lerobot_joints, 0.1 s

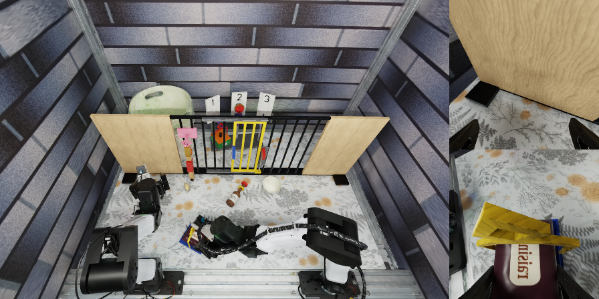R joints 74 106 52 15 -1 14, 132 150 45, 20 74 -64, 89 -41 -20, 64. L joints 4 76 19 36 -16 -8, 359 376 108, 88 33 -35, 37 -93 3, 95. Camera -128 70 886, 64 -1 -77, 0 -100 1
{"right_j1.pos": 73.8, "right_j2.pos": 106.5, "right_j3.pos": 52.0, "right_j4.pos": 14.7, "right_j5.pos": -0.7, "right_j6.pos": 13.7, "right_grip.pos": 67, "left_j1.pos": 4.2, "left_j2.pos": 76.3, "left_j3.pos": 19.2, "left_j4.pos": 36.0, "left_j5.pos": -15.6, "left_j6.pos": -8.2, "left_grip.pos": 100}

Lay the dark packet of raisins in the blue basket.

{"right_j1.pos": 77.0, "right_j2.pos": 108.7, "right_j3.pos": 52.2, "right_j4.pos": 17.5, "right_j5.pos": 10.5, "right_j6.pos": 8.5, "right_grip.pos": 56, "left_j1.pos": 4.2, "left_j2.pos": 76.3, "left_j3.pos": 19.2, "left_j4.pos": 36.0, "left_j5.pos": -15.6, "left_j6.pos": -8.2, "left_grip.pos": 100}
